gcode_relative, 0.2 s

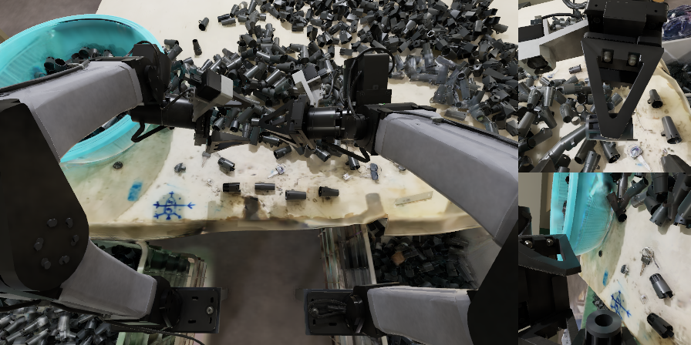R 335 -8 170, 24 90 -37, 15 -42 -90, 22. L 334 39 183, 6 -95 -30, -99 -1 -16, 77. Camera 52 2 563, 42 1 -91, 1 -100 -1

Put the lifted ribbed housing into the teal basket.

T1 G91 G1 X0.0 Y0.1 Z0.1 A0.0 B0.1 C0.1 S0.0
T2 G91 G1 X-0.7 Y-1.8 Z0.3 A0.0 B0.0 C0.0 S78.5
